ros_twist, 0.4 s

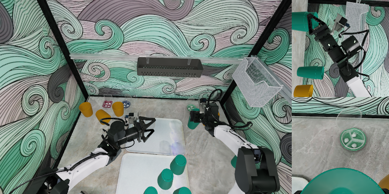R 506 -272 141, 80 6 -60, 7 -100 0, 80. L 321 18 264, 47 -88 -4, 4 -2 100, 92. Camera -46 39 852, 69 3 -72, 5 -100 1

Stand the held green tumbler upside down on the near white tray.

right_twist: {linear: {x: -0.003, y: 0.000, z: 0.023}, angular: {x: 0.00, y: -0.03, z: 0.00}}
right_gripper: {position: 0.039}
left_twist: {linear: {x: -0.001, y: 0.001, z: -0.001}, angular: {x: 0.00, y: 0.01, z: 0.00}}
left_gripper: {position: 0.093}
